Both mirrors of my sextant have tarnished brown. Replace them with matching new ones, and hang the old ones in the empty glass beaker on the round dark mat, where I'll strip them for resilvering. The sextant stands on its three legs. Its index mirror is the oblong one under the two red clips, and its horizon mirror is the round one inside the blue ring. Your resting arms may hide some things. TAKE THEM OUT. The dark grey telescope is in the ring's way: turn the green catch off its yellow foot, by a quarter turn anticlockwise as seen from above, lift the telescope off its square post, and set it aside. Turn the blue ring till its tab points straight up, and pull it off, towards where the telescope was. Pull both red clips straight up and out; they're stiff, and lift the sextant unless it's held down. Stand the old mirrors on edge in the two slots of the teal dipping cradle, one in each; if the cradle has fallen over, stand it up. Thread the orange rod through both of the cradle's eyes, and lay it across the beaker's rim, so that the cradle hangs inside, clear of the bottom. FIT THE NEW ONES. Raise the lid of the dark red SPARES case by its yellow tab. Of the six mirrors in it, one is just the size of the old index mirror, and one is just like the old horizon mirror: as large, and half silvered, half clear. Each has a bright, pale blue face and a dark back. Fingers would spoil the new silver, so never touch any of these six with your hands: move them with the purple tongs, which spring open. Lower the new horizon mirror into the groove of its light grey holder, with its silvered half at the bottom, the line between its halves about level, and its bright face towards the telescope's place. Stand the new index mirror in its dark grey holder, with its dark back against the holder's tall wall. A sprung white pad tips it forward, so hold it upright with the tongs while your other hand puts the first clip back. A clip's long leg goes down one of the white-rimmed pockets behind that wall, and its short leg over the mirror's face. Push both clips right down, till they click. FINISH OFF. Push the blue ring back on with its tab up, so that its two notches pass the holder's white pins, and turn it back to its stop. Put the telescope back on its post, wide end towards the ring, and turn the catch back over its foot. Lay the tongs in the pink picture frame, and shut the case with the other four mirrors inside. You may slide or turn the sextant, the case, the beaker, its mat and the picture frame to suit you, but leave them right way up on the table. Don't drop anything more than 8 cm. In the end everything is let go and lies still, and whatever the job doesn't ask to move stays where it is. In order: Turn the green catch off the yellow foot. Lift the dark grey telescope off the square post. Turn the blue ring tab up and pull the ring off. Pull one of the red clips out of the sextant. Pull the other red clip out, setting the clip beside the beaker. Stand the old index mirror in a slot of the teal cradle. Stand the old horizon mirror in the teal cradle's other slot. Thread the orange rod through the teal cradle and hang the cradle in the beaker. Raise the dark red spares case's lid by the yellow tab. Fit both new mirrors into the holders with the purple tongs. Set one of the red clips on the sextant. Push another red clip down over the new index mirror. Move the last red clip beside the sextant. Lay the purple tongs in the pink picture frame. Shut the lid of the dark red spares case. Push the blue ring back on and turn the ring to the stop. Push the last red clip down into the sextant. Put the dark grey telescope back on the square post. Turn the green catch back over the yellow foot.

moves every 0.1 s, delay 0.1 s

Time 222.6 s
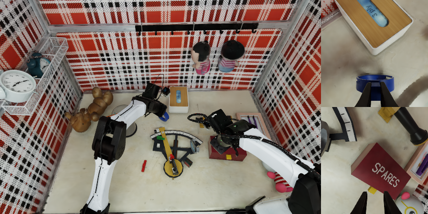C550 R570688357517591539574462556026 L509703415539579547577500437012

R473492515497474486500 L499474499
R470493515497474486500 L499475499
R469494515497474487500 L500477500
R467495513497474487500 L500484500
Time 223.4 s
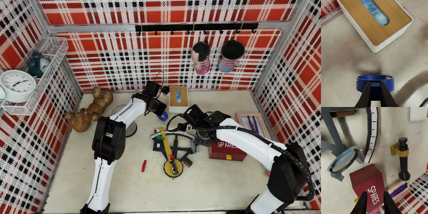C550 R550686365517588544525453585026 L508701414537581545578500437012

R459503506496474487500 L502485502503501498490
R458506503496473487500 L503486502503501498490
R457508501496473488500 L503489501
R456510499495474488500 L502495500
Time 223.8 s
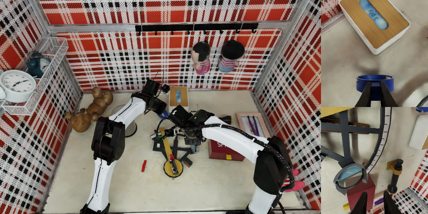C550 R537687366515588545496455589026 L508697415538580547578500437012

R455510498495474488500
R454512495495474488500 L501503500
R455514492495473488500 L501503500
R456517488495473487500 L501503500
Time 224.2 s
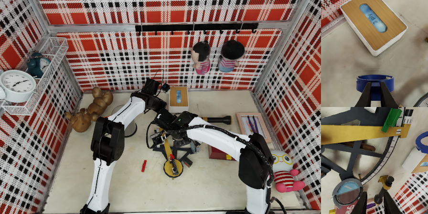C550 R523690366512588546469460586026 L508696415539579548577500437012

R455518486495473488500 L500503500
R455519483495473488500 L500503500
R470515487495481491500 L500503500
R484511492496489493500 L500503500
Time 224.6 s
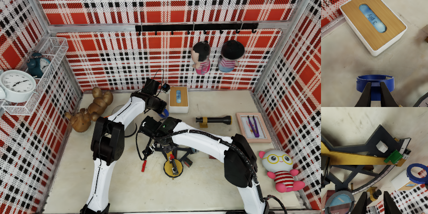C550 R509694362508589545443467575026 L508696415539579548577500437012

R495507497497495496500 L500503500
R498505498498497498500 L499504500
R498506498498498498500 L499504499
R498506498 L500504499
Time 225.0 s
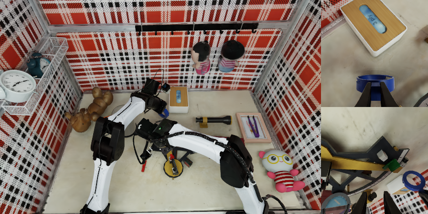C550 R507695361508589545437469572026 L508696415539579548577500437012

R499506498 L500504499
R498505498 L500503499
R498503498 L499503499
R498500499 L499503499
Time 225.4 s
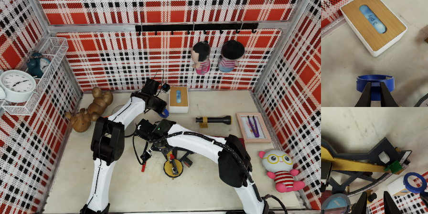C550 R507696361509589544436471571026 L508696415539579548577500437012

R498499499 L499503499
R498500499
hold
hold
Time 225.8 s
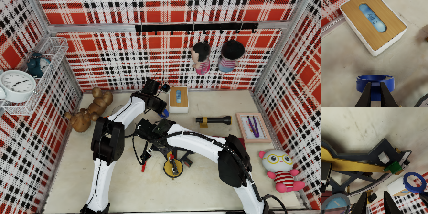C550 R507696361509589544436471572026 L508696415539579548577500437012

L495488498499501501490
L490476495499502501490
R490497495499495499500 L483458489499504501490
R481495490498490497500 L476441485500506500490
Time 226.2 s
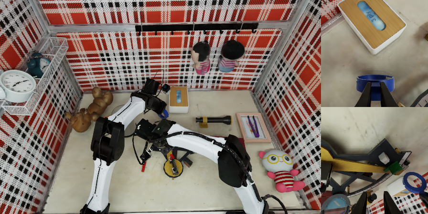C550 R506696360509590544436471571026 L508696413539580545576500435012

R470495482497483495500 L467430479501507500490
R466498475496478493500 L464425474501507500490
R467505470495476491500 L464433465500508500490
R469511468495475489500 L465444458499510500490
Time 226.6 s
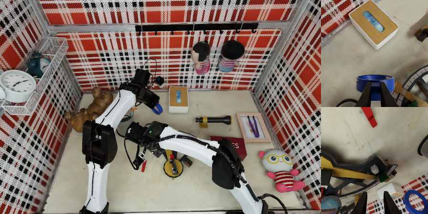C550 R495694355503590544424474560026 L499677409541580545573501431012

R471519468495474488500 L465457449497511500490
R472524468495474488500 L464465445497511500490
R476531469495476487500 L466478442496511500490
R478536472495477487500 L470486443497511499490
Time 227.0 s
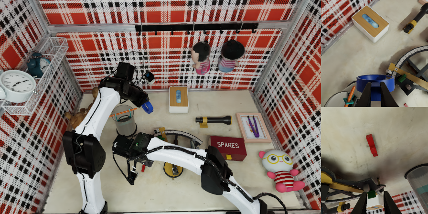C550 R484700344501592540409484539026 L487662396545579542567502426012

R486537480495483488500 L478496450498510499490
R494536487495487488500 L483502458498509498490
R501523495497493491500 L492501474499507498490
R504510499498496495500 L496500487499504498490
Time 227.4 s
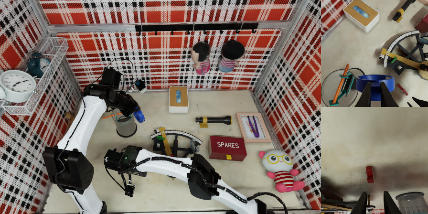C550 R478711337504593536403496522026 L480660382548579537560501420012

R505501500499498497500 L499498495
R504497500 L499499496
R504497501 L499499496
R504497501 L499499496
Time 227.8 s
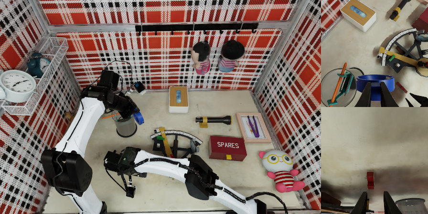C550 R478713337506593535402498520026 L479660380549579536558501419012

R503498501 L499499496
R503499501 L499499497
R502499501 L499498497
R501499501 L499498498
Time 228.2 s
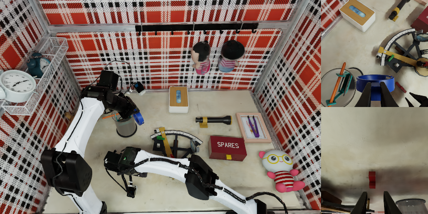C550 R479713337507593535402500520026 L479661380550579535558499419012

L499499499
L500498500
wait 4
R502504501
R504510501501500500500
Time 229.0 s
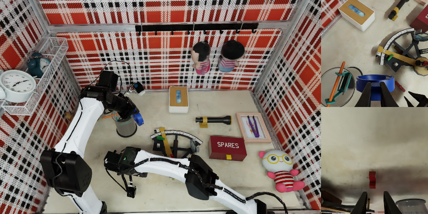C550 R479713337507593535402500520026 L479660379550579535558499419012

R504514501
R501511503502500502500
R495505505503500505500
R493504506503500506500
